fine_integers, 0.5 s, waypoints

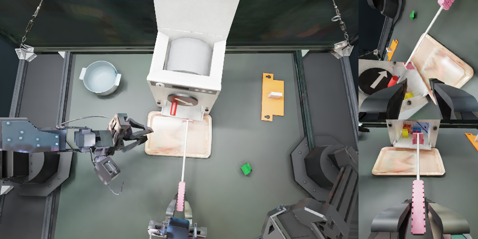R -94 3 73, 84 -9 -53, -8 -100 4, 18. L 78 101 133, 13 -79 -60, -44 50 -75, 34. Camera -5 0 703, 22 2 -98, 1 -100 -1
-9433,257,7340,26791,-798,14858,1764,7820,10070,13311,7020,-26426,13605,3436

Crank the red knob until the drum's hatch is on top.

-8763,3600,8443,27312,-606,15056,0,12253,11941,14624,2248,-24447,19828,3474
